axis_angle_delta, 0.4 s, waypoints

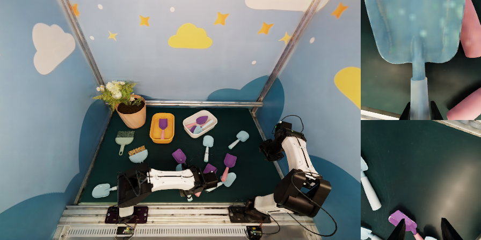R 264 -422 146, 17 -7 -98, -93 -35 -14, 44. L 115 7 48, 20 9 -98, 24 -97 -4, 21. Camera -116 70 872, 65 -3 -76, 0 -100 3

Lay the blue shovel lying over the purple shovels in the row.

left position: -0.1 -0.3 1.2; rotation: -0.93 0.11 0.35 1.5; gripper: 0.8
